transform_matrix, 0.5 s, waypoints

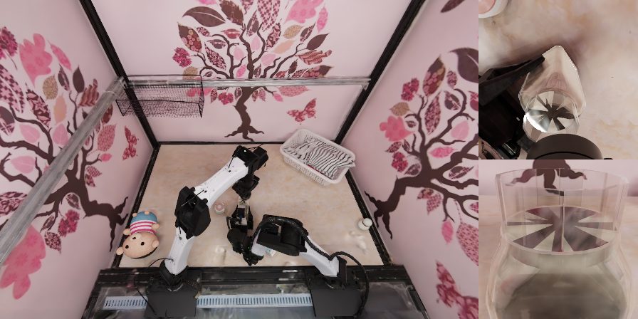R 289 32 36, 99 -11 -6, -10 -99 3, 48. L 303 24 156, 2 -1 -100, 77 -63 2, 45. Camera -116 58 897, 63 -1 -77, -1 -100 0
right matrix: 0.064 -0.104 0.992 0.289 0.027 -0.994 -0.106 0.032 0.998 0.033 -0.061 0.036; gripper: 0.048
left matrix: 0.633 0.774 0.021 0.303 0.774 -0.633 -0.007 0.024 0.008 0.021 -1.000 0.156; gripper: 0.045

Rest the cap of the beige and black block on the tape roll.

right matrix: 0.057 -0.113 0.992 0.289 0.006 -0.993 -0.114 0.032 0.998 0.013 -0.056 0.036; gripper: 0.004
left matrix: 0.630 0.776 -0.014 0.301 0.776 -0.630 0.022 0.027 0.008 -0.025 -1.000 0.153; gripper: 0.000
